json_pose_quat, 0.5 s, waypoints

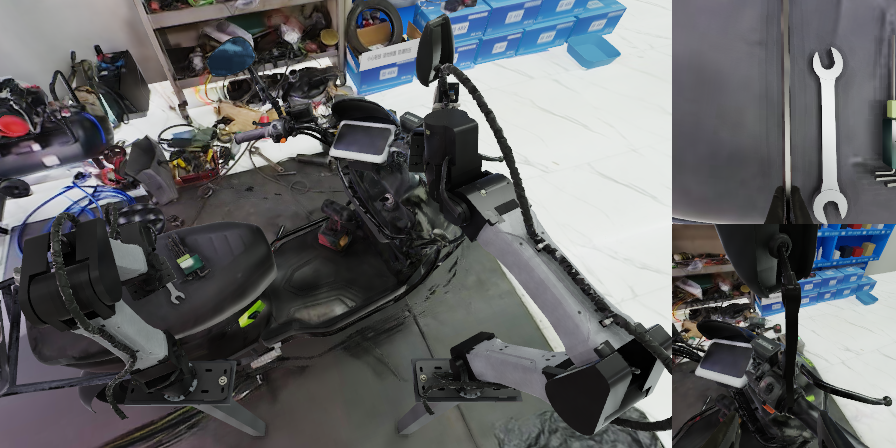R 354 -211 456, 94 -11 -34, -9 -99 6, 49. L 241 432 74, 24 38 -89, 61 -77 -16, 5. Camera -166 -31 950, 55 0 -83, -1 -100 -1
{"right": {"position": [0.354, -0.211, 0.456], "rotation": [0.052, 0.818, -0.020, 0.573], "gripper": 0.049}, "left": {"position": [0.241, 0.432, 0.074], "rotation": [0.147, -0.924, -0.304, -0.178], "gripper": 0.005}}

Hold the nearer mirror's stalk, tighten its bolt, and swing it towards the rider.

{"right": {"position": [0.351, -0.218, 0.460], "rotation": [0.074, 0.814, -0.018, 0.576], "gripper": 0.050}, "left": {"position": [0.245, 0.434, 0.058], "rotation": [0.152, -0.922, -0.310, -0.174], "gripper": 0.002}}
